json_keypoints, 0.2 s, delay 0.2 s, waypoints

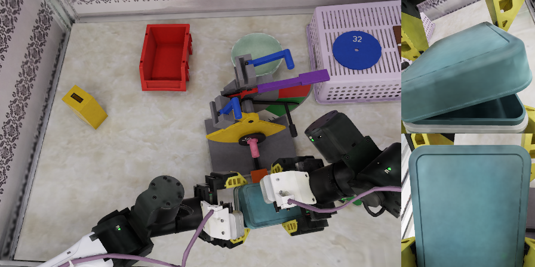R 165 -39 169, -8 63 -77, 97 24 10, 77. L 157 33 153, 27 -87 -41, -90 -8 -42, 77. Camera -2 15 853, 40 14 -91, 6 -99 -13
{"right": {"points": [174.9, -114.1, 261.9, 118.2, -50.3, 164.6, 212.3, -26.7, 174.0]}, "left": {"points": [124.8, 137.7, 203.0, 113.0, 29.4, 133.0, 201.1, 37.3, 173.9]}}

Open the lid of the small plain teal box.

{"right": {"points": [186.5, -113.2, 261.3, 114.5, -56.1, 172.9, 196.2, -29.3, 165.8]}, "left": {"points": [132.5, 143.1, 194.0, 131.1, 42.9, 115.1, 191.1, 31.2, 176.3]}}
